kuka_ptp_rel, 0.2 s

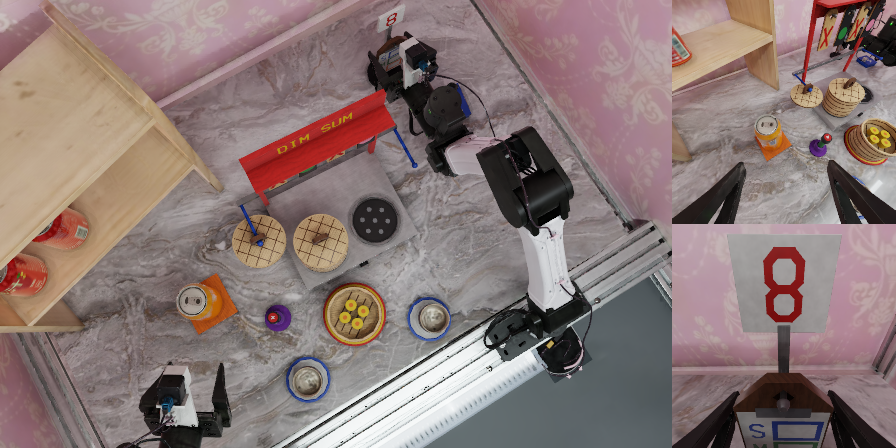R joints -1 134 65 69 -1 0, 588 -322 118, 100 -2 1, -2 -100 0, 78. L joints 15 42 44 -43 39 28, 239 260 240, 73 -46 -51, -53 -85 0, 76. Camera 186 39 1144, 15 -9 -98, -51 -86 0

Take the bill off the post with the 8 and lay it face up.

R: PTP_REL {A1 0.03, A2 -0.14, A3 -0.24, A4 -0.18, A5 0.03, A6 -0.09}
R: GRIP(79.4)
L: GRIP(77.1)
